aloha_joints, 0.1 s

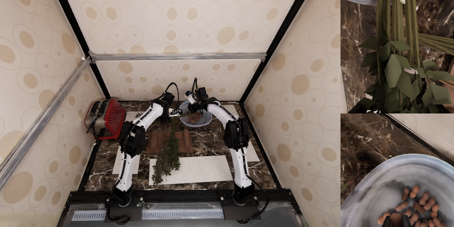R joints 20 133 118 -36 -10 -18, 567 -87 132, 55 36 -76, 61 -79 7, 12. L joints -29 126 114 -54 -8 59, 479 93 128, 40 -4 -92, -91 -11 -39, 70. Camera -127 67 896, 64 -1 -77, -1 -100 0
[-0.510, 2.203, 1.984, -0.951, -0.142, 1.033, 0.74, 0.340, 2.320, 2.059, -0.624, -0.166, -0.310, 0.12]

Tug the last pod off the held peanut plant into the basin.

[-0.509, 2.200, 1.984, -0.955, -0.140, 1.044, 0.33, 0.355, 2.433, 2.269, -0.725, -0.163, -0.295, 0.09]
